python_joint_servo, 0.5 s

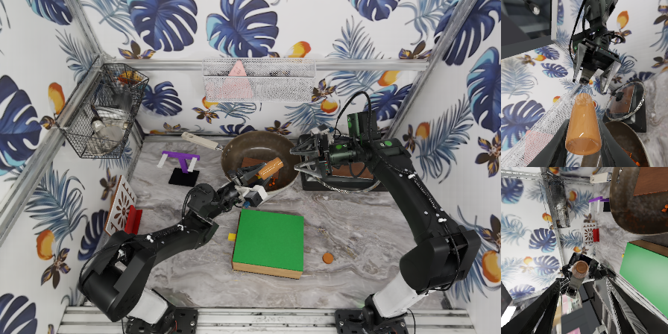R joints 13 94 97 -48 -63 48, 351 -78 347, 11 94 -32, -6 -32 -95, 64. L joints -29 85 41 62 25 46, 326 11 322, 50 -83 26, -41 -49 -77, 34. Camera -122 54 902, 62 0 -78, 0 -100 1
right.servo_j([0.229, 1.646, 1.685, -0.844, -1.108, 0.831])
right.gripper.move(0.064)
left.servo_j([-0.504, 1.492, 0.707, 1.081, 0.438, 0.799])
left.gripper.move(0.034)

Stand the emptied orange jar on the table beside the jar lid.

right.servo_j([0.260, 1.619, 1.634, -0.786, -1.119, 0.847])
right.gripper.move(0.065)
left.servo_j([-0.504, 1.492, 0.707, 1.081, 0.438, 0.794])
left.gripper.move(0.000)
